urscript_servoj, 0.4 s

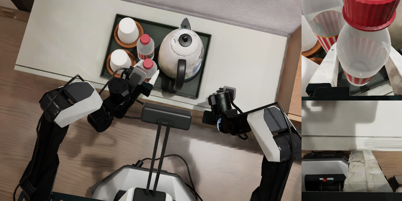R joints 29 104 -48 -8 -22 23, 316 -200 266, 22 -2 -98, -4 -100 1, 0. L joints -41 109 -38 -80 19 15, 419 70 403, 85 -37 -39, -40 -92 -1, 57. Camera 129 13 1596, 16 3 -99, 17 -99 0
servoj([0.5008, 1.8181, -0.8358, -0.1376, -0.3872, 0.4013]) # right
rq_move(255) # right
servoj([-0.7162, 1.9034, -0.6712, -1.3899, 0.3306, 0.2674]) # left
rq_move(110) # left

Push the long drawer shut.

servoj([0.5682, 1.6924, -0.6620, -0.2485, -0.4651, 0.4378]) # right
rq_move(157) # right
servoj([-0.7124, 1.9218, -0.6703, -1.4114, 0.3276, 0.2698]) # left
rq_move(212) # left
